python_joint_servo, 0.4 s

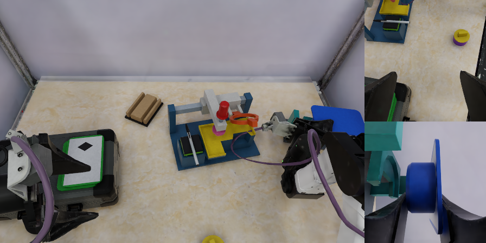R joints -2 126 43 85 32 -89, 460 -444 106, 83 -56 0, -1 -2 100, 34. L joints -1 48 56 -51 63 43, 189 166 281, 32 -89 -32, -95 -32 -3, 87. Camera 8 5 719, 61 -2 -79, -1 -100 2
right.servo_j([-0.035, 2.199, 0.744, 1.482, 0.553, -1.555])
right.gripper.move(0.034)
left.servo_j([-0.010, 0.831, 0.972, -0.895, 1.098, 0.749])
left.gripper.move(0.087)

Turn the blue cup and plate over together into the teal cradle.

right.servo_j([-0.035, 2.235, 0.764, 1.519, 0.556, -1.580])
right.gripper.move(0.000)
